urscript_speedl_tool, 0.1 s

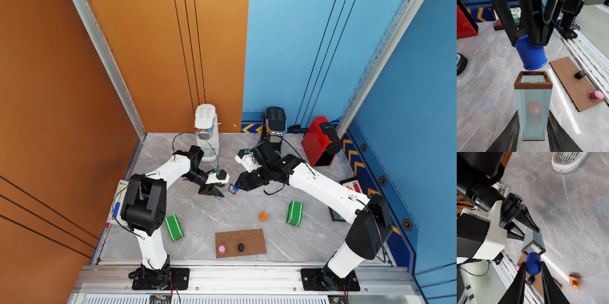R 41 683 410, -61 77 15, 71 46 53, 23. L -26 757 422, 77 61 -20, -26 1 -97, 37. Camera 877, 0 76 64, 100 0 0

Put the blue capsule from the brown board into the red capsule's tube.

speedl(in_tool([-0.001, 0.001, 0.018, 0.01, -0.02, 0.01]), a=5) # right
rq_move(255) # right
speedl(in_tool([0.000, 0.000, 0.000, 0.00, 0.00, 0.00]), a=5) # left
rq_move(255) # left
